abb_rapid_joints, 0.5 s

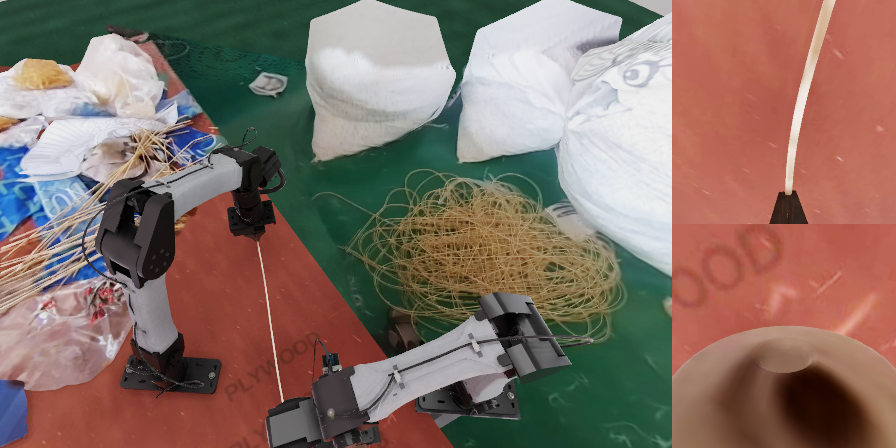R joints 110 93 67 -65 0 98, -95 -50 89, 0 -2 -100, 21 -98 2, 81. L joints -23 109 83 -67 0 -42, 313 174 76, -4 1 -100, 31 -95 -2, 2. Camera -185 -45 869, 57 3 -82, 6 -100 1
T_ROB_R: MoveAbsJ [109.9,93.0,67.2,-65.2,-0.4,97.6], vmax, fine, tool0;
T_ROB_R: g_MoveTo 80.5;
T_ROB_L: MoveAbsJ [-23.4,108.5,83.2,-67.0,0.4,-41.6], vmax, fine, tool0;
T_ROB_L: g_MoveTo 2.2;

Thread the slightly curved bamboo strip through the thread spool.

T_ROB_R: MoveAbsJ [108.6,97.6,71.9,-65.0,-0.4,93.0], vmax, fine, tool0;
T_ROB_R: g_MoveTo 75.1;
T_ROB_L: MoveAbsJ [-23.7,114.9,95.7,-70.9,0.5,-42.0], vmax, fine, tool0;
T_ROB_L: g_MoveTo 0.0;
